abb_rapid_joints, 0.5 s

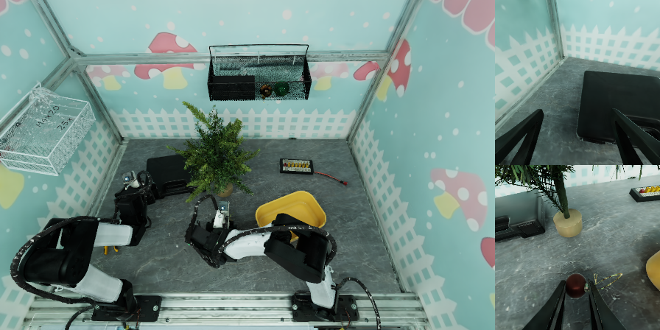R joints 68 110 61 -11 52 61, 274 19 57, 84 -2 -55, -8 -99 -8, 27. L joints -3 90 22 51 -23 -6, 389 343 111, 91 33 -27, 34 -94 0, 91. Camera -124 -66 873, 63 0 -78, 0 -100 0
T_ROB_R: MoveAbsJ [67.9,110.3,60.8,-11.2,52.0,60.8], vmax, fine, tool0;
T_ROB_R: g_MoveTo 26.9;
T_ROB_L: MoveAbsJ [-3.4,89.6,21.6,51.3,-23.2,-6.2], vmax, fine, tool0;
T_ROB_L: g_MoveTo 90.6;

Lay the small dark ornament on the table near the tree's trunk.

T_ROB_R: MoveAbsJ [65.4,120.0,57.5,18.1,56.8,39.1], vmax, fine, tool0;
T_ROB_R: g_MoveTo 20.5;
